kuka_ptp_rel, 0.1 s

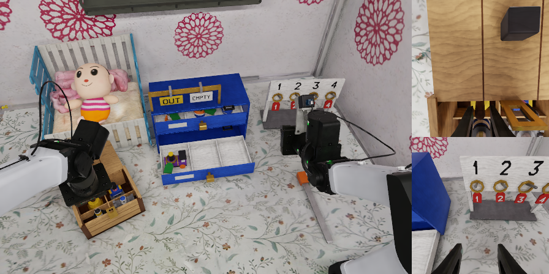R joints -1 81 31 24 4 2, 399 -322 126, 90 -8 -42, -9 -100 -1, 45. L joints -22 98 63 -42 -13 -42, 333 207 63, 31 13 -94, 35 -94 -1, 21. Camera -119 2 745, 65 -12 -76, -18 -98 0

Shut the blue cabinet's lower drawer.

R: PTP_REL {A1 1.90, A2 -0.61, A3 -0.75, A4 -0.03, A5 1.34, A6 0.65}
R: GRIP(45.6)
L: PTP_REL {A1 -0.17, A2 -0.43, A3 0.26, A4 -0.73, A5 -0.03, A6 -0.17}
